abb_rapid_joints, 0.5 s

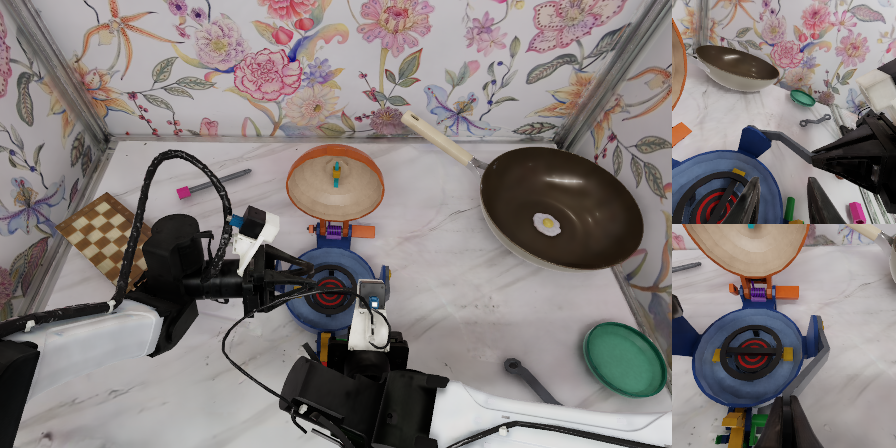R joints 71 89 54 -30 54 61, 231 -42 132, 85 -3 -52, -4 -100 -1, 7. L joints -19 93 36 43 65 -8, 288 45 168, 10 -99 -11, -93 -13 35, 35. Camera 8 8 696, 58 -1 -81, 0 -100 1
T_ROB_R: MoveAbsJ [71.5,88.6,53.8,-30.1,54.5,61.2], vmax, fine, tool0;
T_ROB_R: g_MoveTo 6.5;
T_ROB_L: MoveAbsJ [-18.8,92.8,35.5,42.5,64.8,-7.9], vmax, fine, tool0;
T_ROB_L: g_MoveTo 35.2;

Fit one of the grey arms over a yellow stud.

T_ROB_R: MoveAbsJ [71.1,88.8,53.8,-30.5,54.5,61.4], vmax, fine, tool0;
T_ROB_R: g_MoveTo 4.6;
T_ROB_L: g_MoveTo 36.0;
